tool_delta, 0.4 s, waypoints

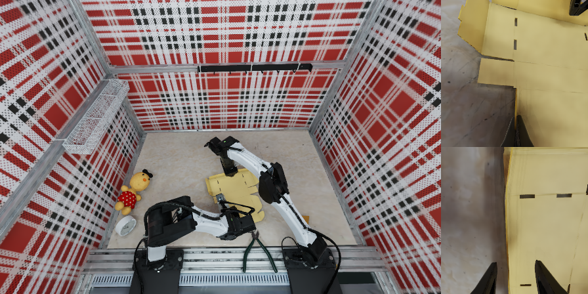R 38 820 512, 14 98 11, 26 8 -96, 42. L 11 855 326, -6 66 75, 94 -21 26, 2. Camera 884, -2 77 64, 100 2 0

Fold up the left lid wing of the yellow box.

R512510471504503476514 L500499500499500500498
